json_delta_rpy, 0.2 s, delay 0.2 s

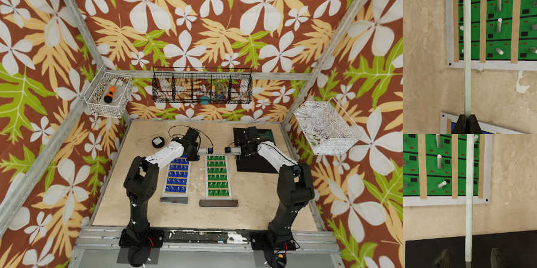R 419 -169 85, 29 35 -89, 95 4 32, 41. L 414 55 80, 31 -34 -89, -95 -2 -32, 5. Camera -87 33 909, 62 0 -78, 2 -100 1

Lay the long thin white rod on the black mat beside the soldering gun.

{"right": {"position": {"x": 0.6, "y": -0.2, "z": 0.2}, "rotation": {"roll": 0.1, "pitch": -0.1, "yaw": 0.0}, "grip": 0.39}, "left": {"grip": 0.00}}
